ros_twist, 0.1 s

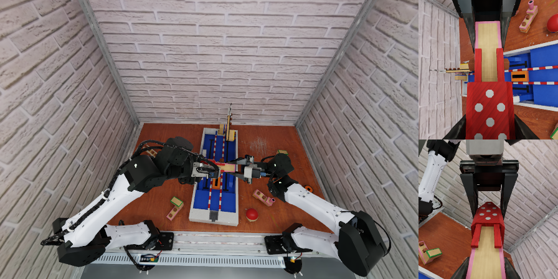R 202 -18 330, -2 99 11, 78 -6 62, 31. L 197 74 345, 48 -57 -67, -78 7 -62, 46. Camera -118 50 890, 63 1 -78, 2 -100 1

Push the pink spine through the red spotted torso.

right_twist: {linear: {x: 0.000, y: 0.012, z: 0.004}, angular: {x: 0.00, y: 0.00, z: 0.00}}
right_gripper: {position: 0.028}
left_twist: {linear: {x: -0.005, y: -0.012, z: 0.001}, angular: {x: 0.00, y: 0.03, z: 0.00}}
left_gripper: {position: 0.000}
